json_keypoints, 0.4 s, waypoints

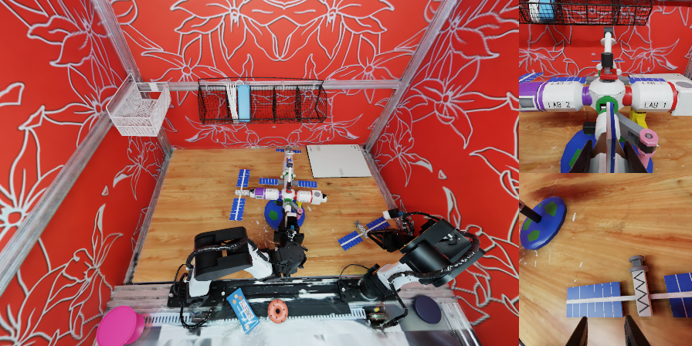R 180 -365 80, 57 54 -61, 35 -84 -42, 33. L 224 -27 155, 99 -11 -3, -11 -99 0, 28. Camera -148 96 863, 64 -2 -77, -3 -100 1
{"right": {"points": [111.2, -430.0, 153.7, 170.5, -342.3, 91.3, 189.0, -387.1, 68.8]}, "left": {"points": [104.6, -13.3, 158.0, 221.2, -50.3, 154.8, 226.5, -2.9, 154.7]}}

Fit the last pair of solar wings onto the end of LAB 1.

{"right": {"points": [65.2, -440.1, 117.4, 143.8, -372.7, 51.6, 165.8, -420.0, 50.0]}, "left": {"points": [104.4, -12.9, 157.3, 222.6, -35.6, 153.6, 224.7, -15.7, 153.6]}}
